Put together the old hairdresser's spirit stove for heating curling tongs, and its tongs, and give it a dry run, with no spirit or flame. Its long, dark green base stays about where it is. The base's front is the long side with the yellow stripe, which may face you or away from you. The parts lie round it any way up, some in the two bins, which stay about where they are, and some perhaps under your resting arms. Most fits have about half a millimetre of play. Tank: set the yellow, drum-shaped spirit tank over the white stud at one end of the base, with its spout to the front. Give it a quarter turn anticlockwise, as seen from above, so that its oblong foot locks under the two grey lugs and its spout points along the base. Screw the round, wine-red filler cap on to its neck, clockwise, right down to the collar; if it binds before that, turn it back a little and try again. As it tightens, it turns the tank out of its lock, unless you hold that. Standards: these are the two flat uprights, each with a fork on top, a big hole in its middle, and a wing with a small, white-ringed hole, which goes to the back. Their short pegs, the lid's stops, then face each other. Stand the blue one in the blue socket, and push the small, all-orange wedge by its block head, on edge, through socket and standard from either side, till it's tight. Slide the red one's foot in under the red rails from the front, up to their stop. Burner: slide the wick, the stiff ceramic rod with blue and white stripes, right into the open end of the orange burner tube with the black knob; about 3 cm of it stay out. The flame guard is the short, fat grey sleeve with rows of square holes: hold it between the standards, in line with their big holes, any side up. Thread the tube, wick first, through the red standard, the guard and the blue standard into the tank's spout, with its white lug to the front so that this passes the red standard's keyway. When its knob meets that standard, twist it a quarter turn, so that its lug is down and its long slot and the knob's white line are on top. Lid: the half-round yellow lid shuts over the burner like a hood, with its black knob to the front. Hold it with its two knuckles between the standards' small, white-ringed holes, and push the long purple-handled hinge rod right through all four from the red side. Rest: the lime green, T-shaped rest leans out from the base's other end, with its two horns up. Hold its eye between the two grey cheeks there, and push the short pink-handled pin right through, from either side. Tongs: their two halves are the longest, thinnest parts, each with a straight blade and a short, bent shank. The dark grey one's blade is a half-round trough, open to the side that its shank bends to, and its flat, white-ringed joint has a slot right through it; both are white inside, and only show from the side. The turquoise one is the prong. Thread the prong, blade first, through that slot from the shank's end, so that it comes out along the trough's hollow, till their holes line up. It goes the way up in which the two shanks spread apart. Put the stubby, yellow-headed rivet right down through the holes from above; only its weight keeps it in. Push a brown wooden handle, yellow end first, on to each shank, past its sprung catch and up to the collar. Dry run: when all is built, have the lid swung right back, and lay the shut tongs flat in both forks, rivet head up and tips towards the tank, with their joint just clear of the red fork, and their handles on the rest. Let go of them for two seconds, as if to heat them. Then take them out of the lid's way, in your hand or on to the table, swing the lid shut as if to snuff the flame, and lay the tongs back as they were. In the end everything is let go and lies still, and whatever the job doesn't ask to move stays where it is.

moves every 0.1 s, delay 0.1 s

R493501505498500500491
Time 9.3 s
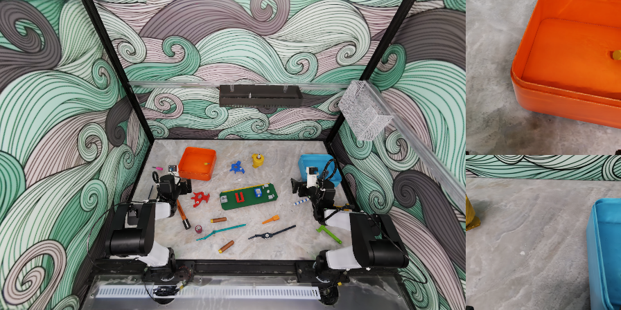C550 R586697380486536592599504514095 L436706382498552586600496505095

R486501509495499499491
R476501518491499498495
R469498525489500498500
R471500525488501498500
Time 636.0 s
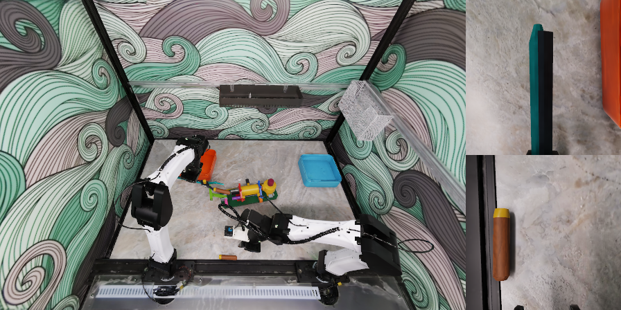C550 R509705307450587503506500600031 L455689369480598506526499596011

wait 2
R501498499500500500500
R500495499501500501500
R500498495501500504500
R499501492501500507500
R498506484500500513500
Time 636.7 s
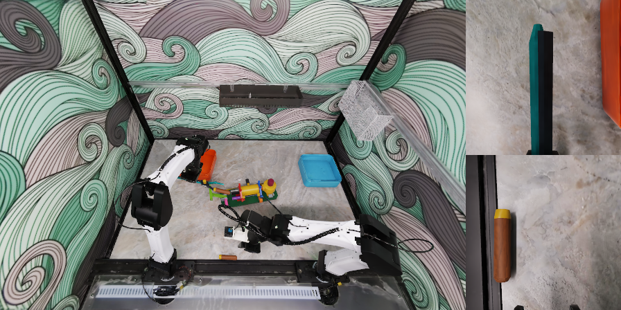C550 R509706306450586503506500600031 L455689369480598506526499596011

R493505480501500519500
R489506478501500522500
R484505480500501523500
R478498489501502521500
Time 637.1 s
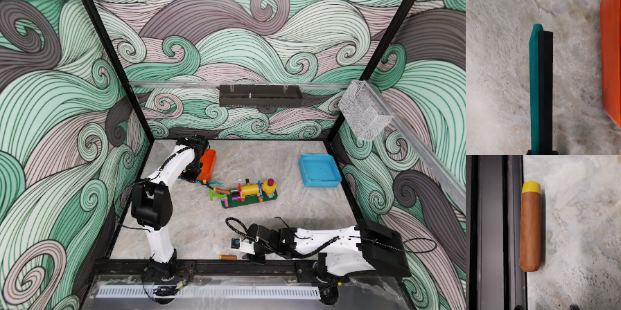C550 R513715297443582501504502600031 L455689369480598506526499596011

R474492497501502519500
R468485504502502516500
R468484506502502513500
R472488505502501510500
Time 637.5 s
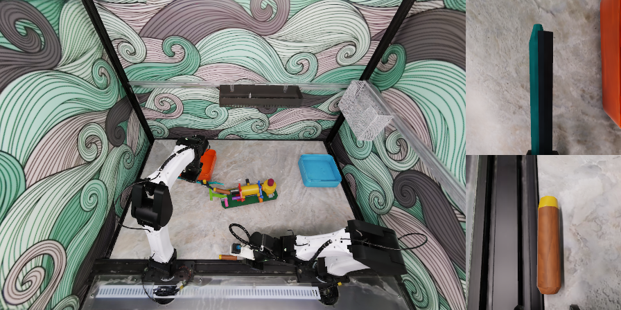C550 R509718295433574502505502600031 L455689369480598506526499596011

R473490504502501508500
R474490505502501508500
R475491504501501507500
R476491504501501507500
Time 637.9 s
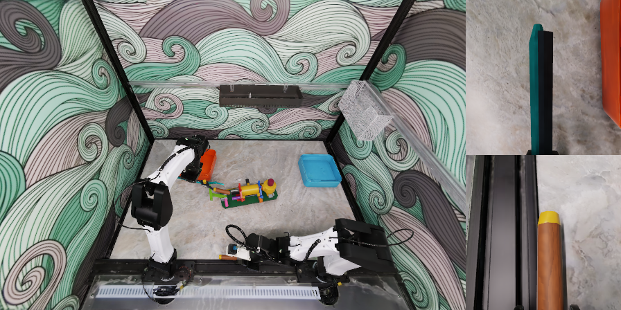C550 R505720295432573502505502600031 L455689369480598506526499596011

R477492504501500507500
R479490504502500507500
R482490504502500506500
R488492503501500504500
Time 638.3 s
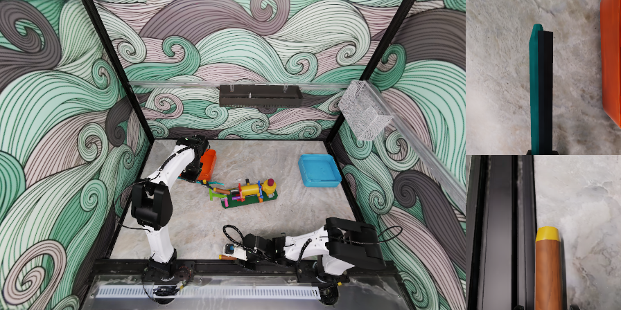C550 R501721295430572502506502600031 L455689369480598506526499596011

R492494502
R495496501501500502500
R498498501
R498498501
R498498501
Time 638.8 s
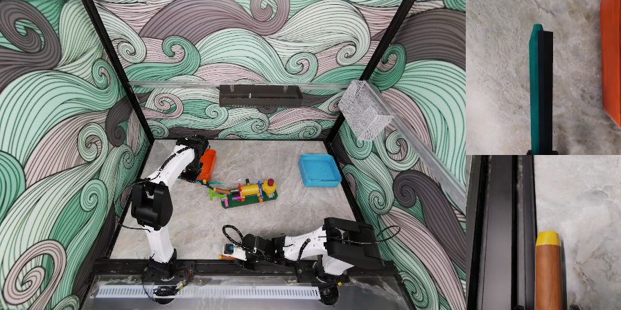C550 R501721295430571503506502600031 L455689369480598506526499596011

R498498501
R497498501
R498498501
R498498501
